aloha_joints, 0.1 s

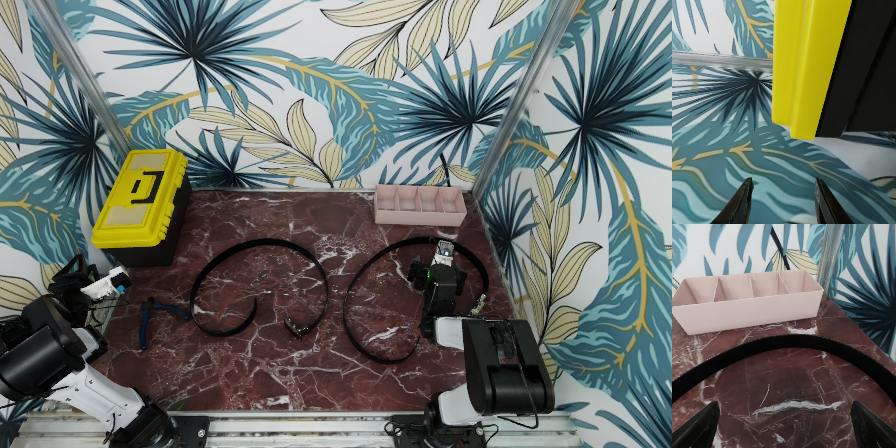R joints 0 85 22 43 16 4, 381 -351 101, 89 -27 -37, -28 -96 3, 93. L joints 49 100 26 75 36 85, 340 536 162, 98 21 -1, 1 -7 -100, 44. Camera -106 -59 894, 62 -2 -79, -1 -100 2
[0.853, 1.749, 0.455, 1.304, 0.633, 1.489, 0.47, -0.006, 1.490, 0.379, 0.745, 0.277, 0.075, 1.00]

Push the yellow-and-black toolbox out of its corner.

[0.872, 1.836, 0.530, 1.257, 0.731, 1.491, 0.54, -0.006, 1.490, 0.379, 0.745, 0.277, 0.075, 1.00]
